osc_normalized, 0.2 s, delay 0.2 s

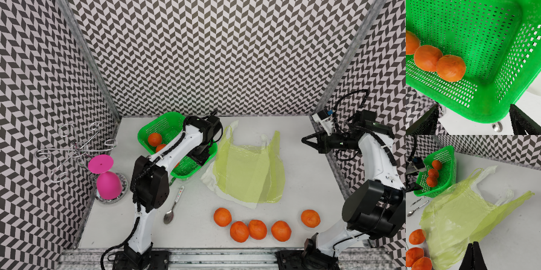R 366 -316 260, 47 67 -58, 60 -72 -35, 0. L 371 132 151, 21 30 -93, -48 -80 -36, 84. Camera -120 67 903, 63 1 -78, 0 -100 -1

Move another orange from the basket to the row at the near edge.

[0.000, 0.000, 0.000, 0.000, 0.000, 0.000, 1.00, 0.095, 0.056, -0.085, 0.039, -0.015, 0.132, -0.76]
